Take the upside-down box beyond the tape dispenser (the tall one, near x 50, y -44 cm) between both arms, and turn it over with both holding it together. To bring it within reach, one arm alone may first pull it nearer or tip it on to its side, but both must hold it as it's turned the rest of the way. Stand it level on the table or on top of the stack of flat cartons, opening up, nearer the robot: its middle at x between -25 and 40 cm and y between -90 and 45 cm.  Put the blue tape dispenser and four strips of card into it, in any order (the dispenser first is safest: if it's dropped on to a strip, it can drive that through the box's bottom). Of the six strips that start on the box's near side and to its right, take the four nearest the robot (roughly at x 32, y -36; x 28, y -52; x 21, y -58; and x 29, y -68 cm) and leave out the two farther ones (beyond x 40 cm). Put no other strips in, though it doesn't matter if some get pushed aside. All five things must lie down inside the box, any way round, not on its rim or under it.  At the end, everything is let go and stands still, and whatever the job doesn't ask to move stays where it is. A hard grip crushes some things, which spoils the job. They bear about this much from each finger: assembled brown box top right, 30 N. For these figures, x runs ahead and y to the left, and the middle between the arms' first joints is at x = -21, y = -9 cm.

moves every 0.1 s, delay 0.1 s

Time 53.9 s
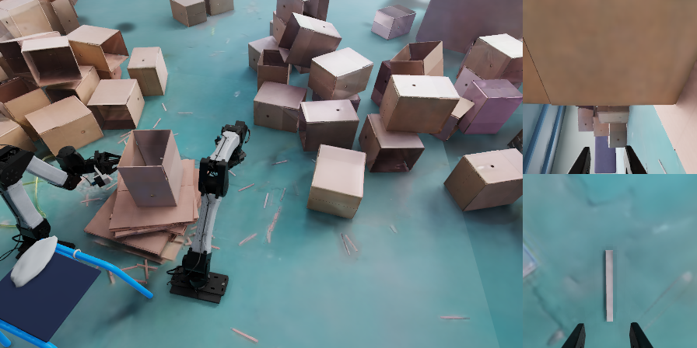C549 R469760483482597517574501568036 L363728465597500523500600500028

R499504500
R500503501501499500500
R500501502
R500501501
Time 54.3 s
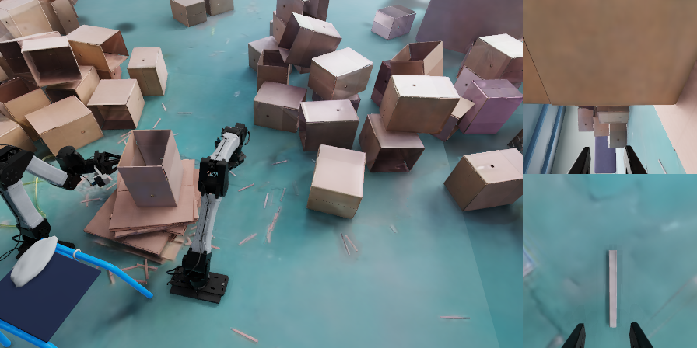C549 R469763483482597516573503568036 L363728465597500523500600500028

R500501501
R500499503
R500498503
R500499502
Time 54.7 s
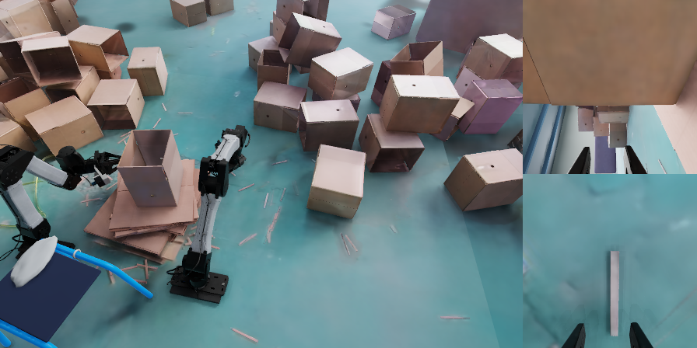C549 R469766482482597515573503568036 L363728465597500523500600500028

R501498503
R501498502
R501498503
R501499503
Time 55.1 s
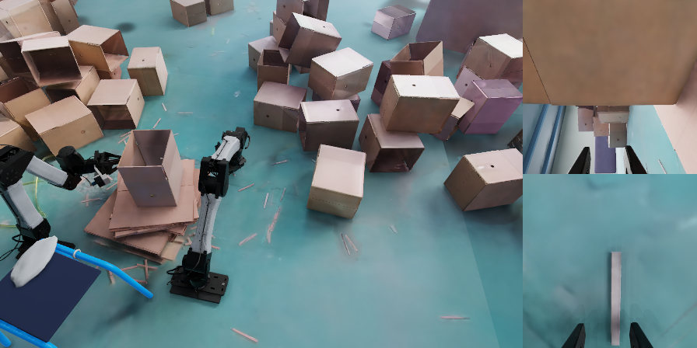C549 R469769482481597515573503568036 L363728465597500523500600500028

R500497503
R501498503
R501499503
R500500500500500500500
